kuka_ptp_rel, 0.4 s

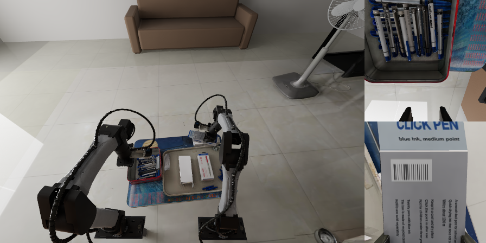R joints -3 134 113 -67 -20 -79, 465 -195 54, 6 35 -94, 97 -24 -3, 59. L joints -7 85 75 -81 0 73, 242 203 162, -1 0 -100, -99 -17 1, 30. Camera -53 -47 824, 64 0 -76, 1 -100 1

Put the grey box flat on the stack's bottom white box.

R: PTP_REL {A1 0.02, A2 -0.04, A3 -0.10, A4 0.10, A5 0.02, A6 0.31}
R: GRIP(85.7)
L: GRIP(30.4)
